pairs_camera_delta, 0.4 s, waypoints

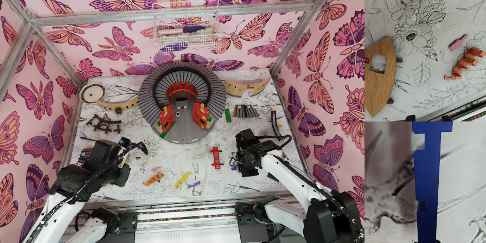R 261 204 804, 2 45 90, 10 89 -45, 11. L -213 174 671, 13 13 98, 93 33 -16, 20. Camera 869, -1 -44 -90

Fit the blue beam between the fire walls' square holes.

R: position x=+0 y=-1 z=-6 rotation rx=+0.1 ry=-0.1 rz=+0.1 grip=-11 | L: grip=-1
